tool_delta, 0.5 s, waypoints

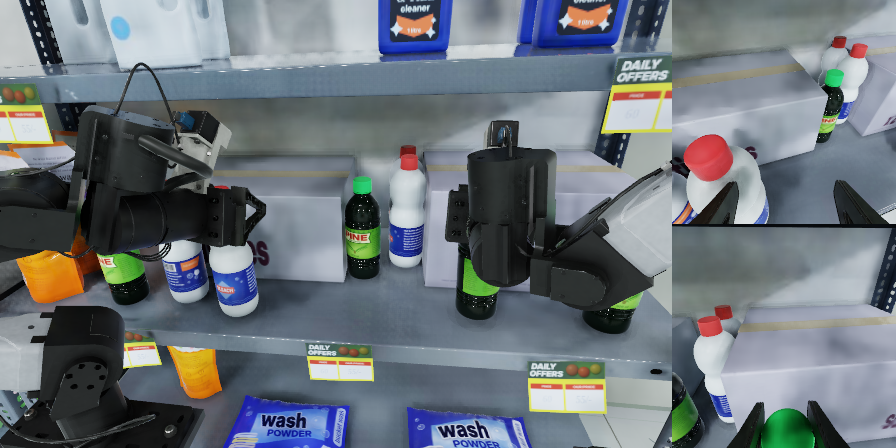R 198 207 497, 24 5 97, 97 0 -24, 31. L -139 198 474, 41 30 86, 91 -1 -42, 67. Camera 410, -2 43 90, 100 4 0

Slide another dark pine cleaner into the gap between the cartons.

R509408489519502504469 L499449486511508498501
